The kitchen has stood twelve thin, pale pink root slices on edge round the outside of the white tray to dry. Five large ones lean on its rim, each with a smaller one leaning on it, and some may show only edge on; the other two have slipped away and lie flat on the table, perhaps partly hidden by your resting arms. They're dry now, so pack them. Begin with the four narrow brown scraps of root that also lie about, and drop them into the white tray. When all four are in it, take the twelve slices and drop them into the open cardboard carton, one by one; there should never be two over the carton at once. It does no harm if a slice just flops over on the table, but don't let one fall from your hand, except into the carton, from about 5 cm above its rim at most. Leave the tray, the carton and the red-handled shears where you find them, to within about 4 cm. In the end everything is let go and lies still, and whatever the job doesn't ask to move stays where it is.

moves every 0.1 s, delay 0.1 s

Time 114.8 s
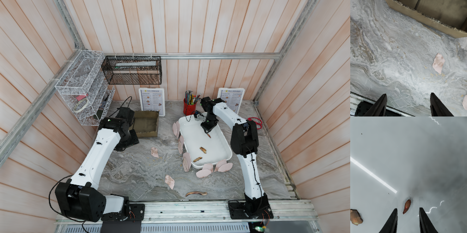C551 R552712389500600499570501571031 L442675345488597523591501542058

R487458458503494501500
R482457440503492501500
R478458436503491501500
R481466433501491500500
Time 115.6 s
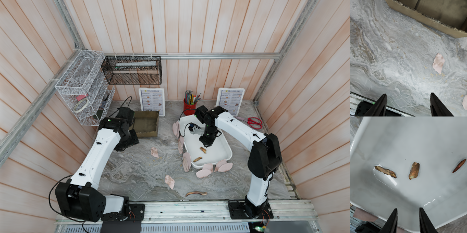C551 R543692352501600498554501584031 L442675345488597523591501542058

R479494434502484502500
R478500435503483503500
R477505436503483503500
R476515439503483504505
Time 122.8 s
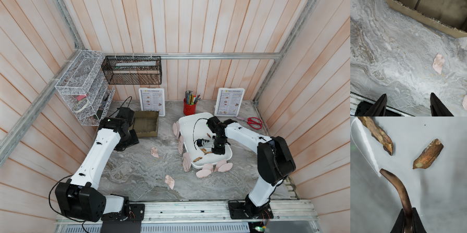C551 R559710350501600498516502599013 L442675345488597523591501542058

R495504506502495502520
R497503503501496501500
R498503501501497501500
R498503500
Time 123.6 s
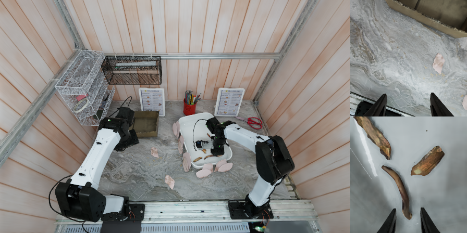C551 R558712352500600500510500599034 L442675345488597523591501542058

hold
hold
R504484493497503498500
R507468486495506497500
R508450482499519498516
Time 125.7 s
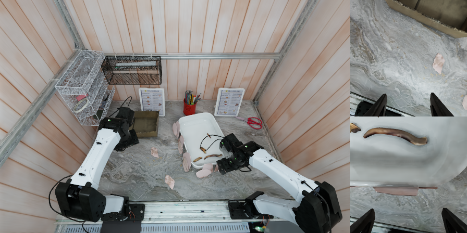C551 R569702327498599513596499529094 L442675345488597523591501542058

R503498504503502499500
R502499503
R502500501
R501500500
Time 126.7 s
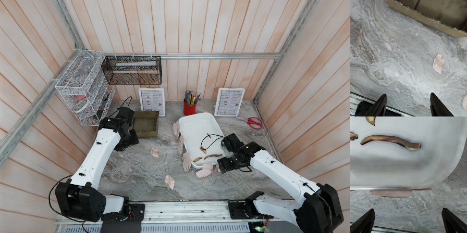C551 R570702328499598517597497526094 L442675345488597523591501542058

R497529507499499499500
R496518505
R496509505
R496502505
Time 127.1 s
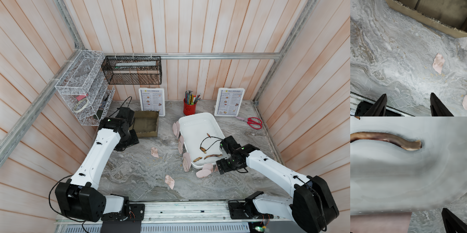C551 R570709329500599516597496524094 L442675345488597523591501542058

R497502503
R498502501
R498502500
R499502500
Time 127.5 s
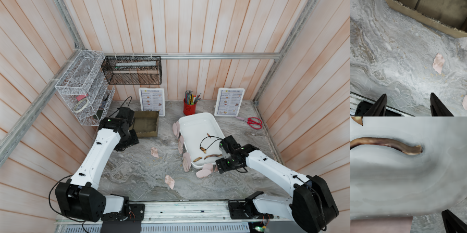C551 R570710331499599517597496524094 L442675345488597523591501542058

hold
R499504502
R498507503501499501500
R499511501
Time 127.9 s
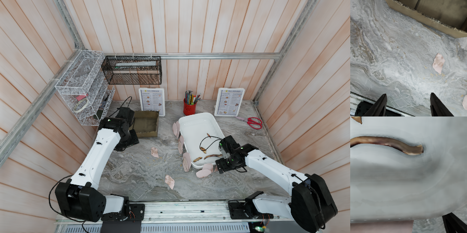C551 R570710331500599517597496525094 L442675345488597523591501542058

R500513498500500500500
R500509498
R499504500
hold
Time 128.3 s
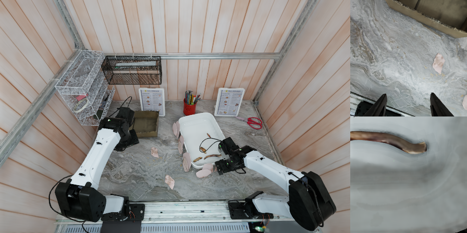C551 R570714330500599516597496526094 L442675345488597523591501542058

hold
hold
hold
R500501500500500500480
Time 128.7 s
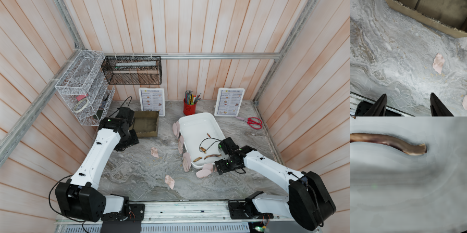C551 R570714331500599517597496526094 L442675345488597523591501542058

R500501500500500500480
R500501500500500500486
R500501500500500500486
R500501500500500500486
R500501499
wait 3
R503487489497499499490
R506474478494498498490
R505459476494499501490
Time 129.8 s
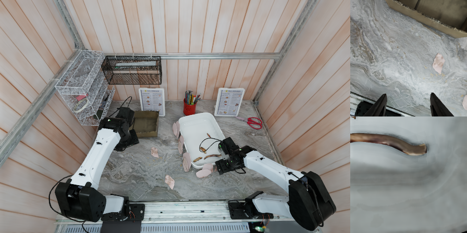C551 R570713329500599515596496527089 L442675345488597523591501542058

R502447480496500504490
R497433491501501508490
R493424496504500511490
R472427515511498513490
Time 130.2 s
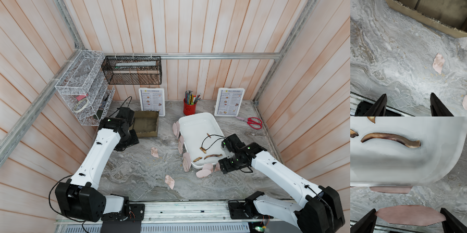C551 R570698328497598518596498527089 L442675345488597523591501542058

R453434532517495513490
R435458540516494512490
R426474545514494512490
R424484547514495512490
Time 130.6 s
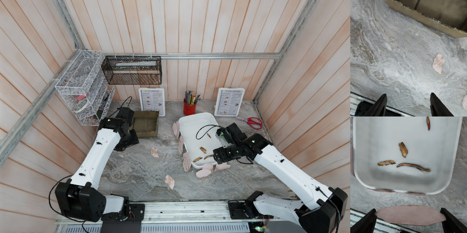C551 R556681336484594530594504535089 L442675345488597523591501542058

R423483549515496512490
R422479550517496513490
R421477551517495513490
R421478551516495513490
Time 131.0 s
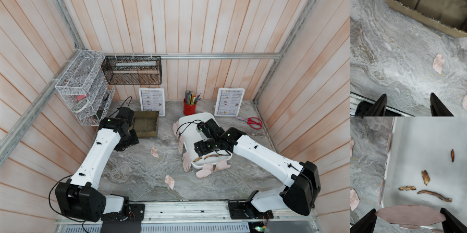C551 R533683348476590537590506543089 L442675345488597523591501542058

R421478550516495513490
R421479549516494513490
R422479548516493512490
R421479548515492512490
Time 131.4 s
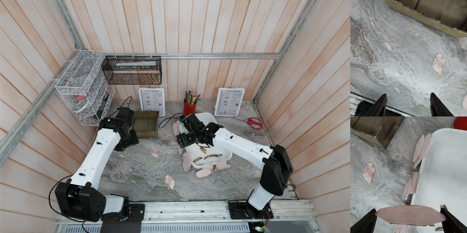C551 R511683361467583544587509549089 L442675345488597523591501542058

R421479547515492511490
R420479544515490511490
R419480541514489512490
R419484541515489513490
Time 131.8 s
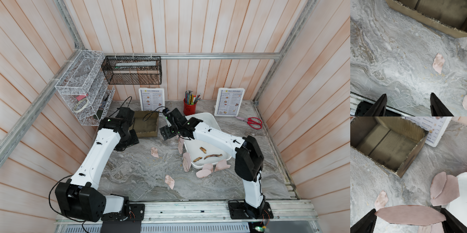C551 R487683375457575550582509557089 L442675345488597523591501542058

R419488542516490514490
R426505537515491514490
R433520533515493514490
R456531527511496510490
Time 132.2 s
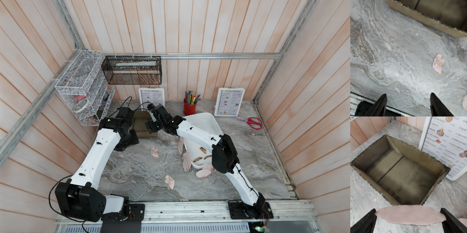C551 R465687389447564556577508563089 L442675345488597523591501542058

R473532526508499506490
R485509519507500506490
R488485515507500507490
R493481510505500506490
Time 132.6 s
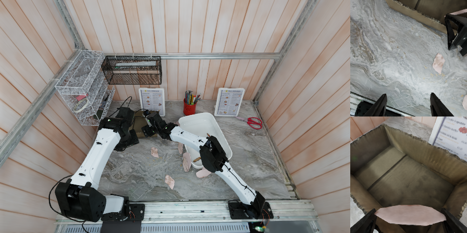C551 R457702393445560557575507565089 L442675345488597523591501542058

R494482509504500505490
R495483509504500505490
R494484508504500505490
R495488507503500504490
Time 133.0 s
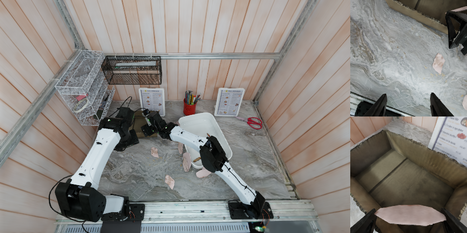C551 R456699394444558558575508565089 L442675345488597523591501542058

R497493505502500503490
R499498503
R501502501
R502503501
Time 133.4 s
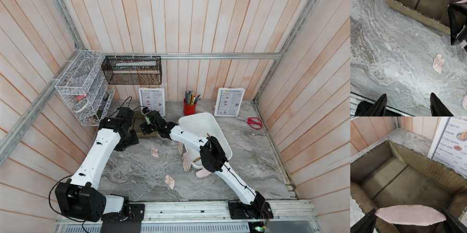C551 R455696395442555560575508565089 L442675345488597523591501542058

R502504500
R502504500
R501505499
R501505498
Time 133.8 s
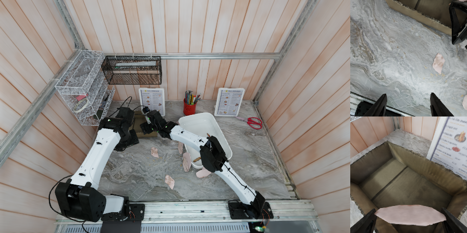C551 R455696396442554560575509565089 L442675345488597523591501542058

R501505498
R500504498
hold
hold
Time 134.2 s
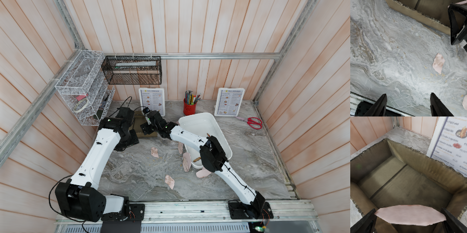C551 R456697396442555560575508565089 L442675345488597523591501542058

hold
hold
R500499500500500500514
R500498500500500500507
R500498500500500500506
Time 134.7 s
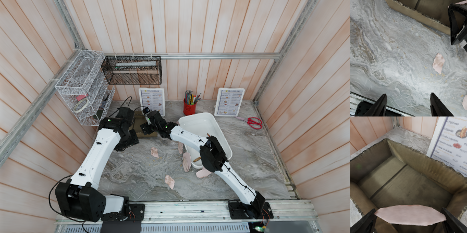C551 R456697396442555560575508565091 L442675345488597523591501542058

hold
hold
hold
hold
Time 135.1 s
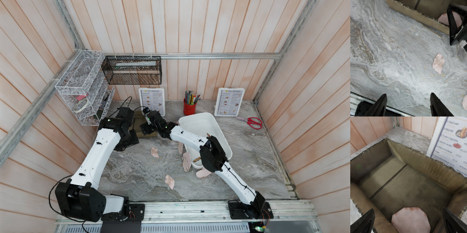C551 R456697396442555560575508565094 L442675345488597523591501542058

hold
R508491494498500497500
R516483488495500494500
R541472483493501490500
R564456480492503489500
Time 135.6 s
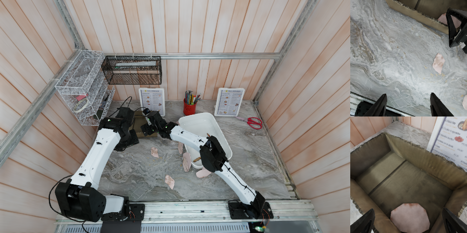C551 R458700394445560558576507565094 L442675345488597523591501542058

R581445478493507490500
R587441481495510492500
R587456479494512493500
R586476476492514493500
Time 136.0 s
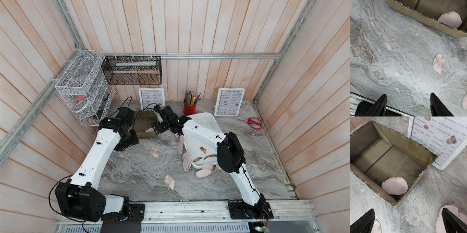C551 R483684387455570555580504559094 L442675345488597523591501542058

R587492474489516493500
R588496474489518494500
R589494475489519496500
R590491475490520497500
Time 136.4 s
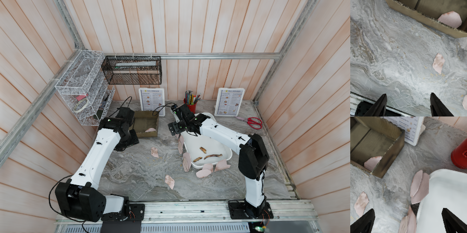C551 R506684381467579552587505549094 L442675345488597523591501542058

R587490473489520499500 L511509505499497498500
R584492469488519499500 L521519511498494495500
R582495467487518499500 L534536517496486492508
R581498466486517499500 L543549521494480489508
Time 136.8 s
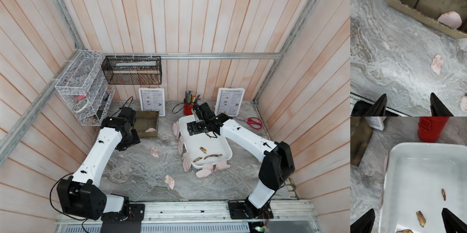C551 R532680375478584550595507530094 L445678347489597521589500545060

R581499465486518499500 L547555522493474488508
R581500464486518498500 L549554524493471487500
R580500463485517498500 L548552522493469489507
R578500463485516499500 L547551520492468490505
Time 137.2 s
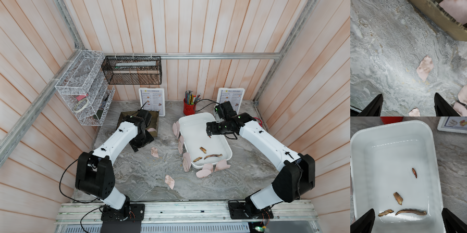C551 R561678368490589544599508506094 L460697353495600508576499565071

R577498464486516499500 L534541515493471492505
R575497464487514499500 L523530512495474494500
R573498464486513498500 L513514507498482496500
R571499465486513498500 L509504504500489498500
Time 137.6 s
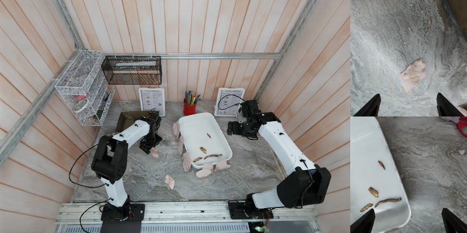C551 R585677363498593536599507486094 L467709356498600500559501580075

R569496468487512498500 L506500503500494498500
R568494471488511499500 L505499501500497499500
R555495481492508499500 L505500501
R541497490495504499500 L504500500
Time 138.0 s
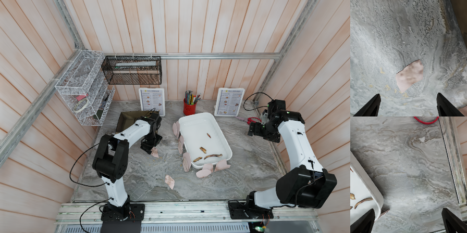C551 R611675357507596527594503467094 L468710357499600500554500584075

R518499494497499499500 L504500500
R504499495498497500500 L503501499
R498499494498498501500 L501502498
R497499494 L500501498
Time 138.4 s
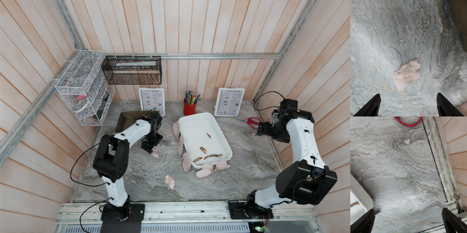C551 R619674356509596525594500465094 L469709358500600501553500585075

R497499494 L499501498
R497500493 L499500498
R498500494 L499500498
R498500495 L499501498
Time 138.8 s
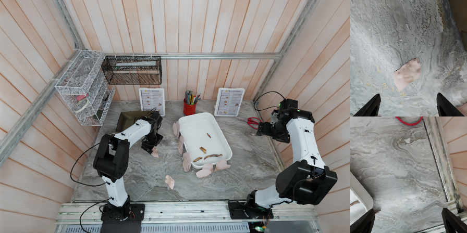C551 R618674356508597524594501465094 L469709358500600501553500585075

R499499497 L499501498
R499499498 L499501498
hold
hold
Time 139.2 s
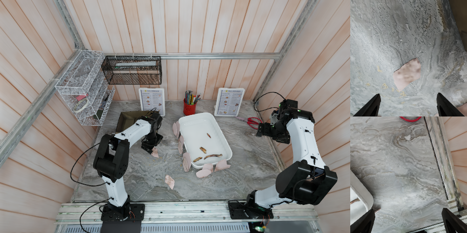C551 R618675355507597523594501465094 L469709357500600501553500585075

hold
L499511499
L498521499
L498525498
L498524499
L499518503
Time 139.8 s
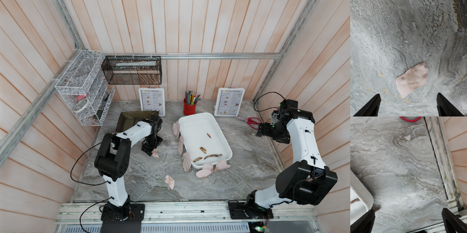C551 R618674355508597523594501465094 L468714355499600498553503585075

L500515505
L501513506
L501513506
L500509505
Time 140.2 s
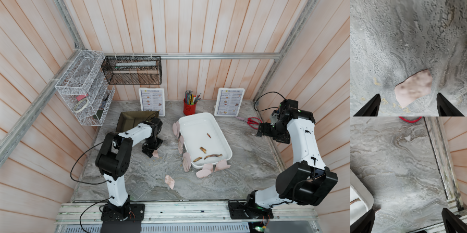C551 R618674355508597524594501465094 L468718356499600498553502585075

L500506504
L499504503
L499504502
L499504502
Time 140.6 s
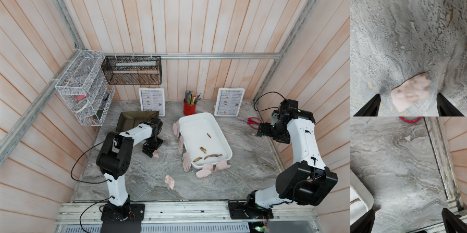C551 R618674355508597524594501465094 L468719356499600499553501585075

L499504501
L499503501
L500502501
hold
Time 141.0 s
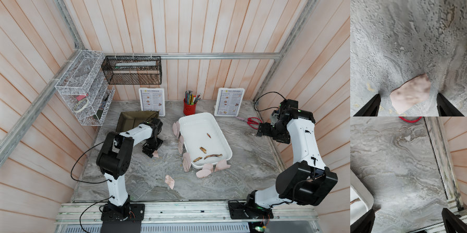C551 R618674355508597524594501465094 L468720356499600500553501585075

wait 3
L500501500
L500503500
L500504500
L500505500
L500500500
hold
L500499500
hold
L500499500500500500460
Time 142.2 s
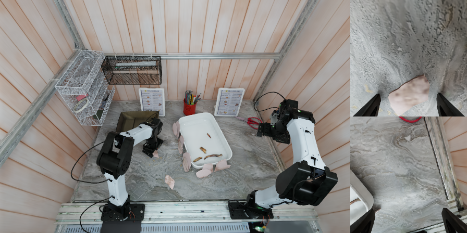C551 R618674355508597524594501465094 L468721357500600500553500585075

L500500500500500500460
L500500501500500500460
L500500501500500500460
L501500501500500500460
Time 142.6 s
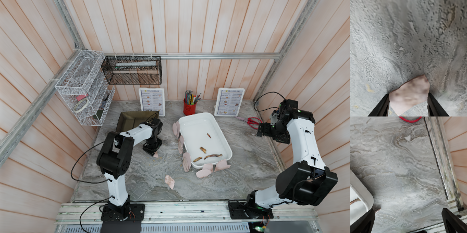C551 R618674355508597524594501465094 L468721356499600499553501585051

L501500501500500500460
L498485496498500501490
L494471492496500502490
L487455500497500503490
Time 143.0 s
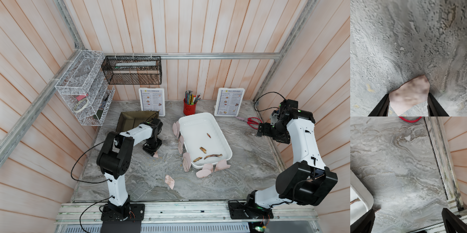C551 R618674355508597524594501465094 L468720356499600498553502584051

L482444509499500504490
L476435520502499504490
L472431525502499504490
L469432532504499503490
